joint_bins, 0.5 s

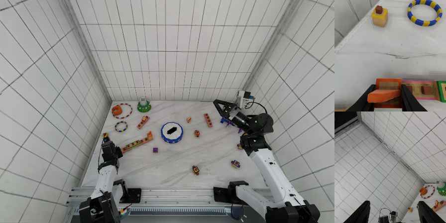R joints 10 57 53 25 -45 64, 299 -164 455, 61 75 25, 62 -26 -74, 63. L joints 19 52 14 -7 -7 -7, 240 407 67, 63 35 -69, 48 -88 0, 31. Camera -129 61 893, 65 0 -76, 0 -100 0

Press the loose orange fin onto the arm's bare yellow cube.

131 123 126 111 129 124 153 128 127 129 125 129 128 174
